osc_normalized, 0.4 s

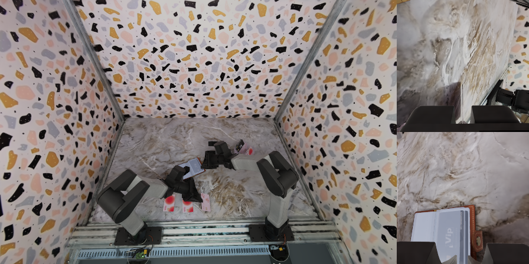R 336 -2 23, 38 63 -67, 34 -77 -54, 15. L 141 19 36, -1 -83 -56, 2 -56 83, 0. Camera -133 61 883, 66 -4 -75, -3 -100 3

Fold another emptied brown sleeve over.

[0.005, -0.010, -0.010, -0.016, 0.001, -0.011, 0.57, 0.002, -0.001, -0.008, 0.005, 0.007, 0.003, 1.00]
